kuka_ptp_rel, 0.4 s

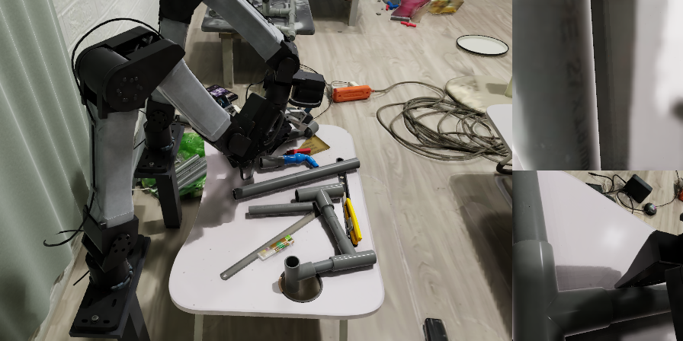R joints 45 104 46 14 -36 -61, 224 164 62, -1 83 -56, 86 29 42, 55. L joints 3 105 61 -56 -2 -25, 263 218 17, -18 3 -98, 44 -89 -11, 49. Camera 275 -654 653, -3 77 -64, 100 4 0

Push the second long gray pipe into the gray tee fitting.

R: PTP_REL {A1 1.23, A2 -7.74, A3 -0.58, A4 -12.59, A5 0.33, A6 1.38}
R: GRIP(56.4)
L: PTP_REL {A1 -0.48, A2 -3.88, A3 4.54, A4 -8.62, A5 0.29, A6 0.24}
L: GRIP(50.7)
